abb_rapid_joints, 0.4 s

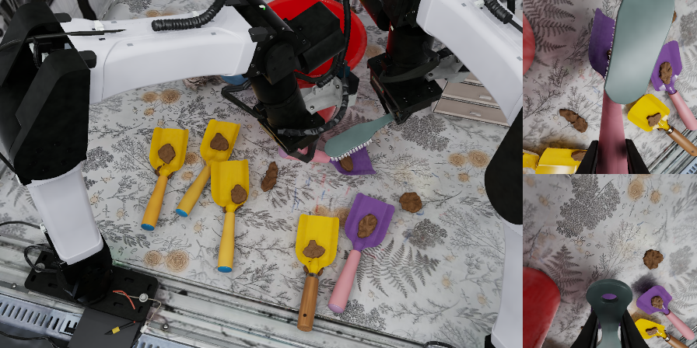R joints 33 122 117 -85 7 88, 348 -98 150, 6 -12 -99, -82 -58 2, 21. L joints -40 100 81 -57 14 1, 258 32 127, 2 -30 -96, -69 -69 20, 24. Camera -148 -19 729, 49 14 -86, 26 -97 -1
T_ROB_R: MoveAbsJ [33.4,122.0,116.7,-85.1,7.2,88.3], vmax, fine, tool0;
T_ROB_R: g_MoveTo 21.4;
T_ROB_L: MoveAbsJ [-40.4,99.8,80.5,-57.4,14.1,0.8], vmax, fine, tool0;
T_ROB_L: g_MoveTo 23.6;

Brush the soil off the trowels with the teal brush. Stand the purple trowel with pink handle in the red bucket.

T_ROB_R: MoveAbsJ [31.7,111.9,101.5,-73.8,6.6,93.3], vmax, fine, tool0;
T_ROB_R: g_MoveTo 0.0;
T_ROB_L: MoveAbsJ [-40.4,99.6,80.2,-57.0,14.1,0.8], vmax, fine, tool0;
T_ROB_L: g_MoveTo 0.0;
